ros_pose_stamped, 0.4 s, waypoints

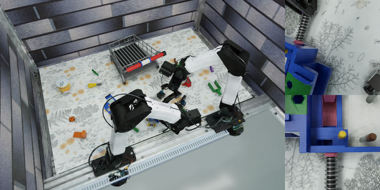R 192 -48 25, -19 46 -87, 93 38 0, 12. L 87 1 45, 60 -6 -80, -66 -59 -46, 93. Camera -344 303 955, 55 -22 -81, -38 -92 0
right_pose: {position: {x: 0.1919, y: -0.0481, z: 0.0247}, orientation: {x: -0.540, y: -0.801, z: -0.143, w: 0.214}}
right_gripper: {position: 0.0122}
left_pose: {position: {x: 0.0870, y: 0.0006, z: 0.0452}, orientation: {x: -0.842, y: 0.436, z: -0.295, w: 0.118}}
left_gripper: {position: 0.0934}

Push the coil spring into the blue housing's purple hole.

right_pose: {position: {x: 0.1894, y: -0.0476, z: 0.0170}, orientation: {x: -0.541, y: -0.801, z: -0.137, w: 0.218}}
right_gripper: {position: 0.0072}
left_pose: {position: {x: 0.0871, y: 0.0004, z: 0.0452}, orientation: {x: -0.842, y: 0.436, z: -0.295, w: 0.118}}
left_gripper: {position: 0.0940}
